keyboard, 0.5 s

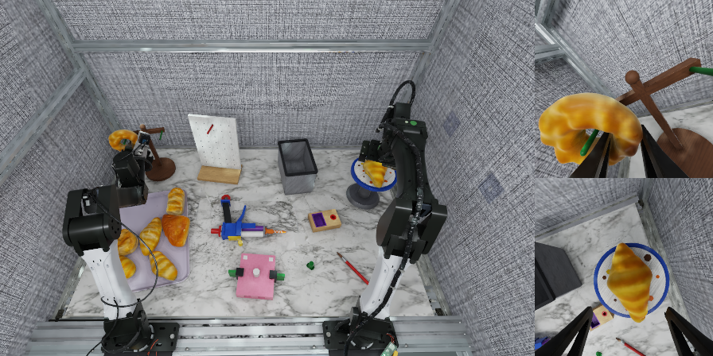R 365 652 592, 14 90 41, 94 0 -33, 93. L -481 690 710, -29 2 96, 78 58 23, 35. Camera 878, 0 78 63, 100 0 0

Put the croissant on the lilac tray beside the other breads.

R> d5 f19 w12 L> x35
